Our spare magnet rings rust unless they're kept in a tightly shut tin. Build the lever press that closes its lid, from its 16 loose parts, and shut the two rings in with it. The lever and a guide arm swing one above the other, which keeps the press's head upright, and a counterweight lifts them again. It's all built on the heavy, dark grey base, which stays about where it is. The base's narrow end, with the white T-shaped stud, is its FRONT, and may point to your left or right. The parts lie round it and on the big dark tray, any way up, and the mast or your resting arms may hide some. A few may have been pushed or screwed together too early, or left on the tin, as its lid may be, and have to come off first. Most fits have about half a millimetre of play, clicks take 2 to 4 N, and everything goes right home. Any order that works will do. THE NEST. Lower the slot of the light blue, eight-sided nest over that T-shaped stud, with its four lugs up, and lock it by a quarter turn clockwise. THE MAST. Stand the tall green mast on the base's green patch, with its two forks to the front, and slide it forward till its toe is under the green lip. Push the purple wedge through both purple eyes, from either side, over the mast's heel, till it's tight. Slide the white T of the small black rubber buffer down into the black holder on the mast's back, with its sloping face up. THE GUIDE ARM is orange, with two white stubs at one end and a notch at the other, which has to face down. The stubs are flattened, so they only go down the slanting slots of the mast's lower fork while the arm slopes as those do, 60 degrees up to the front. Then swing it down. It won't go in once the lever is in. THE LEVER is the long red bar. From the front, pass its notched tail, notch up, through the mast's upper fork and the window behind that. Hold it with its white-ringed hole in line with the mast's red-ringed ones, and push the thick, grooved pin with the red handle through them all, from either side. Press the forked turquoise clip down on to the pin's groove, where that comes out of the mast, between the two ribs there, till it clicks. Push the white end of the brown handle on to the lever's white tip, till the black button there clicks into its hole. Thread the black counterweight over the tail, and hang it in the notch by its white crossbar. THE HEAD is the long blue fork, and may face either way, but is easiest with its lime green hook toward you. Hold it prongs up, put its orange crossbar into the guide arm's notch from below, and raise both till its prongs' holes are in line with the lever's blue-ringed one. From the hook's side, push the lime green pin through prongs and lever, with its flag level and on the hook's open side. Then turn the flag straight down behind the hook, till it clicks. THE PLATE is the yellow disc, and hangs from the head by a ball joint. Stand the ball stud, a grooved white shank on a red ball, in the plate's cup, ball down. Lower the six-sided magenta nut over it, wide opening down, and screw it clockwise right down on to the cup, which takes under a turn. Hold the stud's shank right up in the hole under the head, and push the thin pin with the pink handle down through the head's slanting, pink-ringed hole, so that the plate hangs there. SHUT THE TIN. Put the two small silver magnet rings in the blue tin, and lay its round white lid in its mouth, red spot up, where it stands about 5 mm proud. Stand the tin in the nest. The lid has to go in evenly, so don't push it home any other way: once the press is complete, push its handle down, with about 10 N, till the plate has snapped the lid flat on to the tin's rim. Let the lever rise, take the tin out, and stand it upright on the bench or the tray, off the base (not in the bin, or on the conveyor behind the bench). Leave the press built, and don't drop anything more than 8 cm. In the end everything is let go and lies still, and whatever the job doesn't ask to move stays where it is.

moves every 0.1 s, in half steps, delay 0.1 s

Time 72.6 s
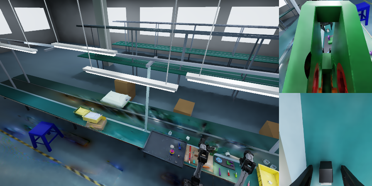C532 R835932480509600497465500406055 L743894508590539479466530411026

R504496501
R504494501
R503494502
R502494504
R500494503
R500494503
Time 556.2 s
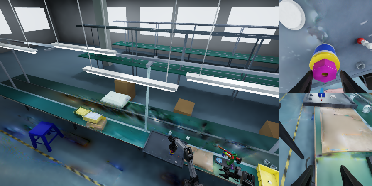C532 R743917456430549552552486584053 L612915525502600501560500420048

L500504513505500504500
L500504513505500504500
L500504513
L500504510
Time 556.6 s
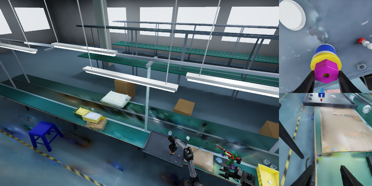C532 R743917456430549552552486584053 L612915525501600502560500420043

L501504506
hold
hold
hold
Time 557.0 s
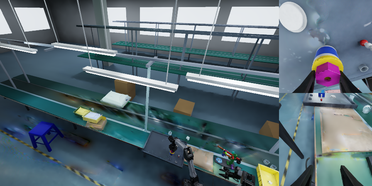C532 R743917456430549552552486584053 L612916526501600503559502420043

hold
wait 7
L500496500501478498500
L500496500501458498500
L500496500500420497500
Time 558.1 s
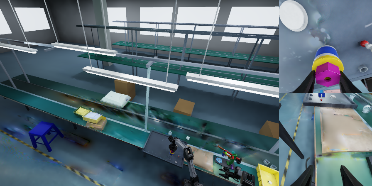C532 R743917456430549552552486584053 L612916526500600502563502423043

L500496500501392496500
L500494500501370496500
L500494500501360496500
L500494500501354496500
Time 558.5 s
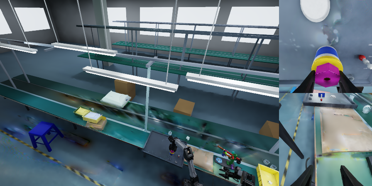C532 R743917456430549552552486584053 L612916526500600502592501462043

L501492498501352496500
L503492500501350496500
L503492500502348494500
L503492500502348494500
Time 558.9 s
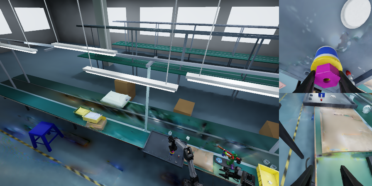C532 R743917456430549552552486584053 L612916526500600502595499531043

L504492498502348494500
L504490498502348494500
L504490498502348494500
L503488500502350494500
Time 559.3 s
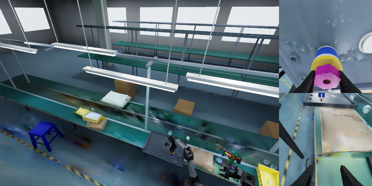C532 R743917456430549552552486584053 L612916526500600501550499587044

L503486500502350494500
L506486499502350494500
L506486499502348494500
L506486499502368494500
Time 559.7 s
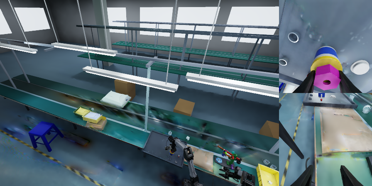C532 R743917456430549552552486584053 L612916525500600501480499598044

L506486499501390496500
L506486499502428497500
L506486499502458497500
L504486498501478498500
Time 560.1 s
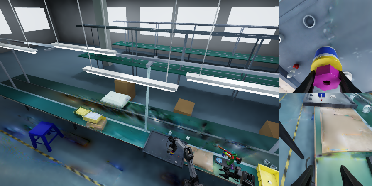C532 R743917456430549552552486584053 L612916525501600501435499576044

L504486498501488498500
L504486498501494498500
L504486498
L504486498
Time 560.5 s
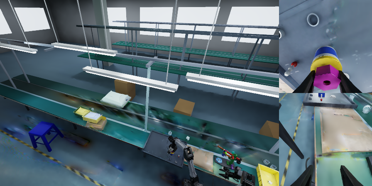C532 R743917456430549552552486584053 L612916525501600501430499572044

L504486498
L504488498
L504488498
L504488498
L503488500
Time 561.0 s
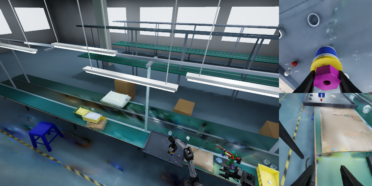C532 R743917456430549552552486584053 L612916525501600501430500571044

L503488500
L502492501
L500494503
L500496503
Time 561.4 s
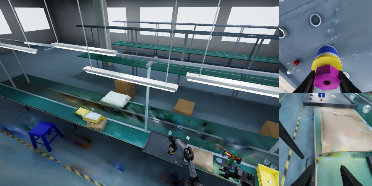C532 R743917456430549552552486584053 L613915525501600501430500571044

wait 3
L500498500
L500494500
L500492500
L500492500
L501494498
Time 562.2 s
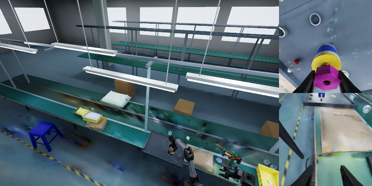C532 R743917456430549552552486584053 L613914525501600502430499571044

L500496497
L500498497498502499460
L501500498500502500460
L501502498500500500460
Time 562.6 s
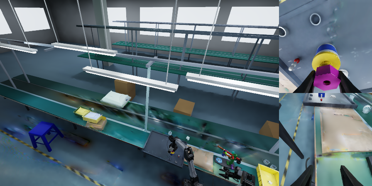C532 R743917456430549552552486584053 L613913525501600502430499571043

L500504497497500500460
L500504497497500500460
L500506497
L498504499
L500504500
L500504500
L500504500
L500504500
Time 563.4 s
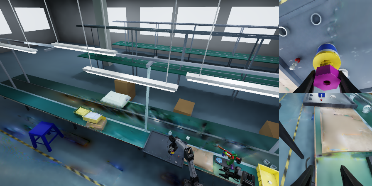C532 R743917456430549552552486584053 L613912525501600502430499571043

L499504502
L499504502
L498506499
L500508497
L500508497
L500508497
L500508497
L500502497
L501496496
L501490496
L499484494
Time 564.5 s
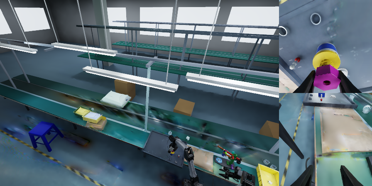C532 R743917456430549552552486584053 L613912525501600502430499571043

L497478500
L496472502
L496480502
L497492498
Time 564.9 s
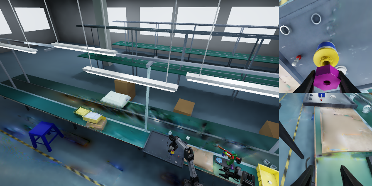C532 R743917456430549552552486584053 L613908526501600503430498571043

L499502494
L498502496
L497502498
L496502499
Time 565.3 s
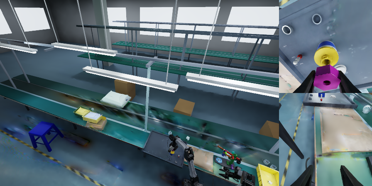C532 R743917456430549552552486584053 L613908525501600502430499571043

L496502499
L496504499
L498506499
L498506499
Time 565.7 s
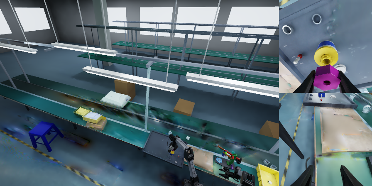C532 R743917456430549552552486584053 L613907525501600502430499571043

hold
hold
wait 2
L508480503502510501490
L517462507500520500490
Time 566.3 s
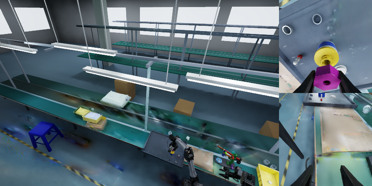C532 R743917456430549552552486584053 L613908525501600502430500572043

L524462515502532501490
L533474517500544503490
L542498511496550502490
L540510512496554502490
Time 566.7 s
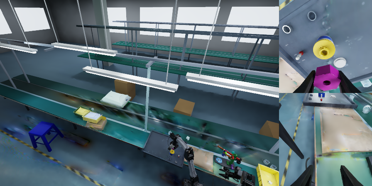C532 R743917456430549552552486584053 L616903528500600504441497581043

L537514515500554503490
L534514515500556503490
L533518517502556504490
L534524518502556504490
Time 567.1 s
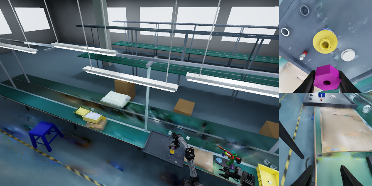C532 R743917456430549552552486584053 L622904529501600502464498593043

L535532521504556505490
L532534524506556505490
L531538528506556505490
L529540531508556506490
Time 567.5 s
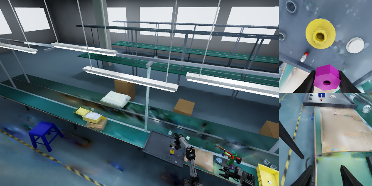C532 R743917456430549552552486584053 L627908530501600500490500599043

L527548530508552506490
L527562527506550505490
L521566523506540505490
L513566522506534505490
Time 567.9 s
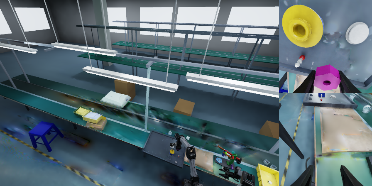C532 R743917456430549552552486584053 L632914532501600501514499599043

L507548520506522505490
L503540522508516503490
L501538518508512503490
L503540512506510505490
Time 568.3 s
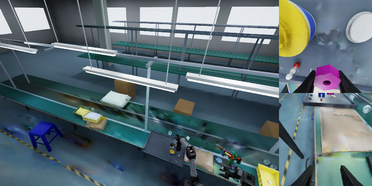C532 R743917456430549552552486584053 L634920533501600501524499597043

L503540510505508504490
L503530512505506504490
L500526513505504504490
L500528510505504504490
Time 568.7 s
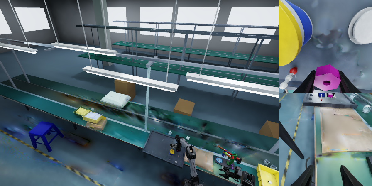C532 R743917456430549552552486584053 L634924533501600501527499596043

L501526508505504504490
L501526508505504504490
L500526510505502504490
L501526508
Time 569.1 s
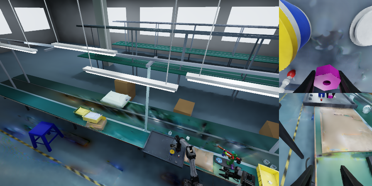C532 R743917456430549552552486584053 L634926533501600501527499596043

L502528507
L501524506
L501518508
L501516508
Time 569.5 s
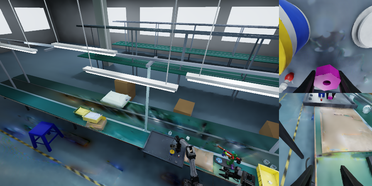C532 R743917456430549552552486584053 L634928533501600501527499596043

L501514508
L500514507
L501512506
L499508504
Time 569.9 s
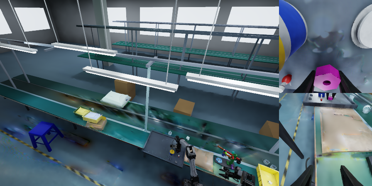C532 R743917456430549552552486584053 L635929534501600502528498596043

L498504503
hold
hold
hold
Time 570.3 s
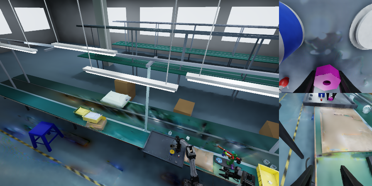C532 R743917456430549552552486584053 L634929535500600503528497596043

hold
L500500497498500499533
L500500497498500499533
L500500497498500499528
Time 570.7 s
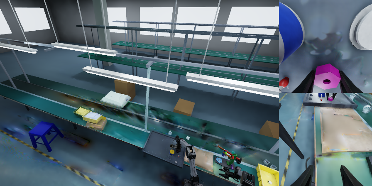C532 R743917456430549552552486584053 L634930535499600503528497596059

hold
hold
hold
hold
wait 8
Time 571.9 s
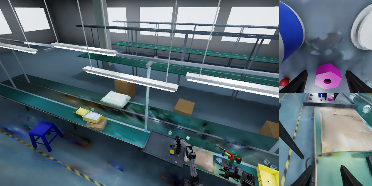C532 R743917456430549552552486584053 L634930534500600503528498596074

hold
L500498503
L500498503
L502494501
L501492498500502500500
L500488497
L500482497
L501476496
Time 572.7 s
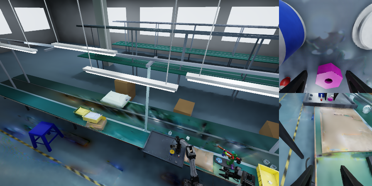C532 R743917456430549552552486584053 L635930534500600502529499596074

L501468498
L500456500501500498500
L502446501
L500430500505494496500
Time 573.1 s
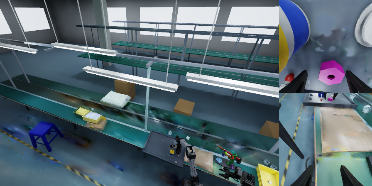C532 R743917456430549552552486584053 L635928533500600500529500596074

L502422494508486493500
L497418483510474490469
L491414476513460485469
L485416469516450485484
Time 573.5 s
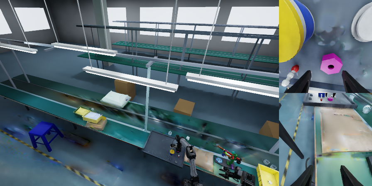C532 R743917456430549552552486584053 L635922532502600499525501597052

L484428461513446482500
L492448454510444480500
L496458455508444479500
L499462454507444478500
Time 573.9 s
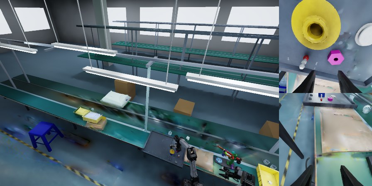C532 R743917456430549552552486584053 L632915526508600504502496600044

L497458463511444478500
L498460466513444480500
L498462469513444480500
L501470476513448482500
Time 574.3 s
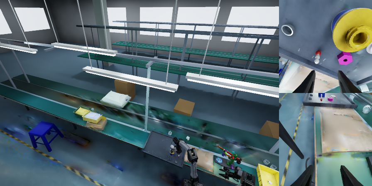C532 R743917456430549552552486584053 L631913518516599505477499597044

L500476483515450483500
L506488489512458487500
L504492498513466490500
L505494504513474492500
